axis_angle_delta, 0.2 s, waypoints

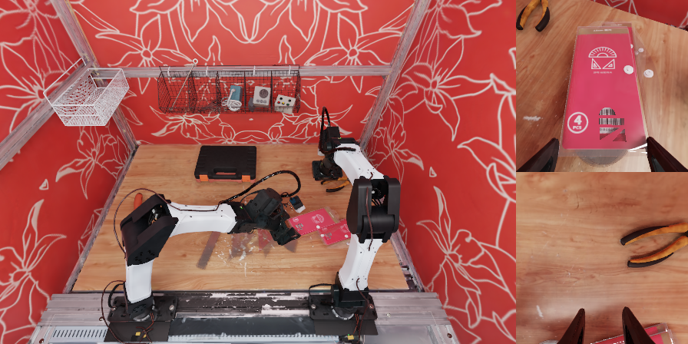R 417 -297 128, 31 0 -95, 0 -100 0, 36. L 225 -164 99, 20 -73 -65, -94 -34 9, 80. Camera -197 -51 848, 67 0 -74, -1 -100 0

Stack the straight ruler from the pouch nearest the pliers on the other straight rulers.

right position: 0.4 0.0 0.2; rotation: 0.08 -1.00 0.05 1.0; gripper: 3.6
left position: -0.2 -7.3 -1.2; rotation: -0.02 -0.73 -0.68 1.3; gripper: 3.9
